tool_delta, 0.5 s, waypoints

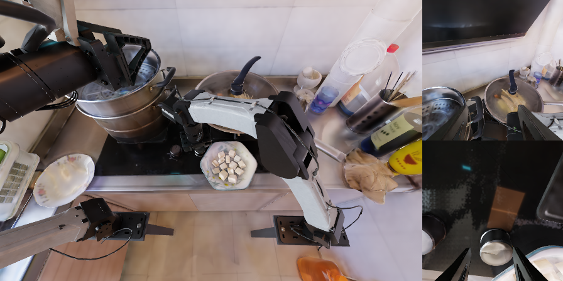R -59 531 306, 2 100 9, 96 -4 26, 54. L -138 128 281, 50 12 86, 86 1 -50, 64. Camera 569, -1 85 53, 100 1 0

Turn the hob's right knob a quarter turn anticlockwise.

R492504511498496498499 L500500500500500500501
